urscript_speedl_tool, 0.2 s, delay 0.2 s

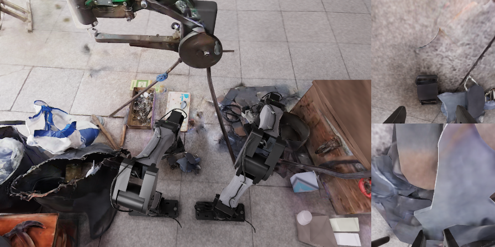R 310 890 401, 0 100 0, 95 0 33, 21. L -52 899 324, 1 100 2, 94 -2 35, 59. Camera 965, 1 89 46, 100 -1 0

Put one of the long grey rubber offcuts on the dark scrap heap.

speedl(in_tool([0.000, -0.001, 0.006, 0.00, 0.00, 0.00]), a=5) # right
rq_move(255) # right
speedl(in_tool([0.000, 0.001, 0.004, -0.03, -0.01, 0.01]), a=5) # left
rq_move(92) # left
